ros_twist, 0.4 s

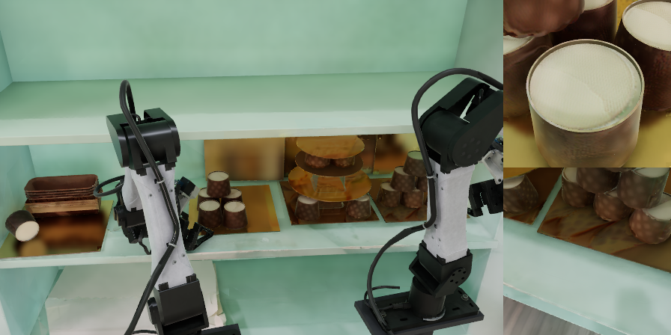R 142 -411 141, 77 14 -62, 17 -98 -1, 91. L 373 156 12, 44 -78 -44, -87 -50 0, 92. Camera -571 253 680, 85 -21 -48, -24 -97 0

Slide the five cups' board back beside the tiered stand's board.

right_twist: {linear: {x: 0.000, y: 0.000, z: 0.000}, angular: {x: 0.00, y: 0.00, z: 0.00}}
right_gripper: {position: 0.092}
left_twist: {linear: {x: 0.018, y: -0.022, z: -0.002}, angular: {x: -0.01, y: 0.02, z: -0.02}}
left_gripper: {position: 0.092}
